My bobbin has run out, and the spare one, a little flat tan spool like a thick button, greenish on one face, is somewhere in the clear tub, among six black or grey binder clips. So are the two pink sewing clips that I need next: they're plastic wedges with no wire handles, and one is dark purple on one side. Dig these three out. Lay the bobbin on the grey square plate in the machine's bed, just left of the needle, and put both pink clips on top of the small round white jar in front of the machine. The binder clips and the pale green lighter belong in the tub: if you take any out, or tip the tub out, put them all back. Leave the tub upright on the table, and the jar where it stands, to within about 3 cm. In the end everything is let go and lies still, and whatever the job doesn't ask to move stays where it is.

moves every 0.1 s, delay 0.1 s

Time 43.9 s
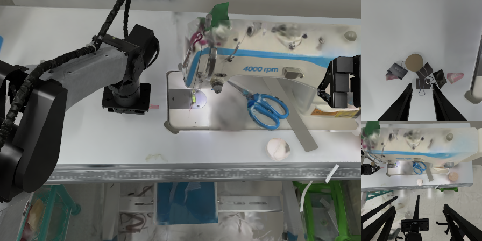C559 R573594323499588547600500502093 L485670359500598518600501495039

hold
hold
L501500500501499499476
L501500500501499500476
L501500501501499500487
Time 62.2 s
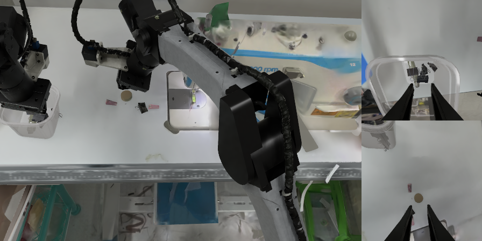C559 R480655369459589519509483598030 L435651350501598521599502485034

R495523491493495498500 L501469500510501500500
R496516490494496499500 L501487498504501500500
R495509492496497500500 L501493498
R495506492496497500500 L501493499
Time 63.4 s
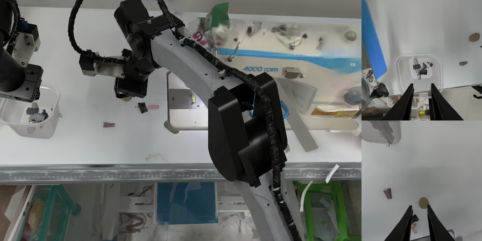C559 R478660366460591513504488599030 L435643349501596528599504485034

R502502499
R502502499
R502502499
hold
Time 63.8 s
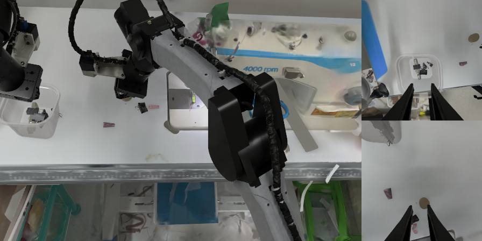C559 R479661366460591512504489599030 L435643350501596529599504485034

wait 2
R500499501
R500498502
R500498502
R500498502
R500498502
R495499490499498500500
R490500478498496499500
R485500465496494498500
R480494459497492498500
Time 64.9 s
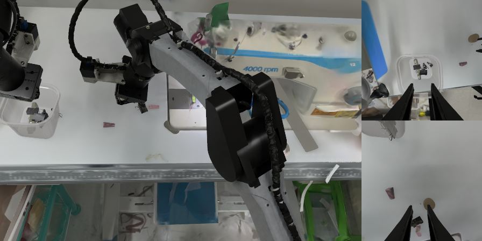C559 R478667360463593506501494600030 L435643350501596529599504485034

R479483463499493500500
R483478469500494501500
R492486482500497501500
R498497491499499500500
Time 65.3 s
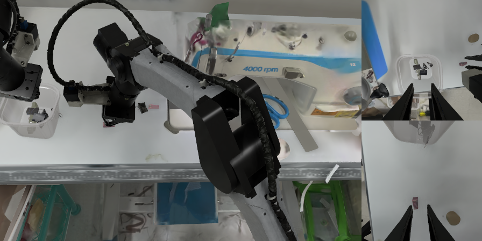C559 R473667350465593500494497600030 L435643350501596529599504485034

R502505495498500499500
R502509496497501498500
R502510497497501498500
R502511496497501498500
R502510496497501498500
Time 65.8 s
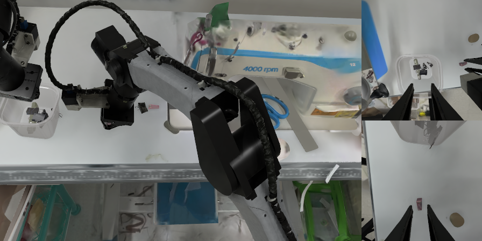C559 R473668349465594499493498600030 L435643350501596529599504485034

R502508497
R502507497
R502507497
R502507497
R501506497
R501504498
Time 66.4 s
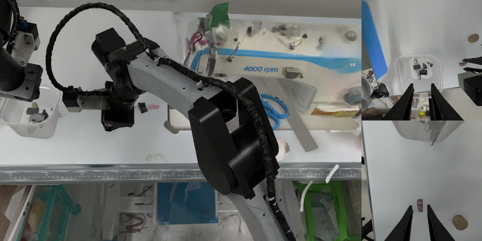C559 R473670348466594498493500600030 L435643350501596529599504485034

hold
hold
hold
R500499500500500500476
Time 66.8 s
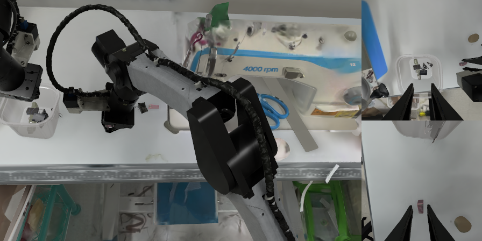C559 R473670348466594498494500600030 L435643350501596529599504485034

R500499500500500500476
R500499500500499500490
hold
hold
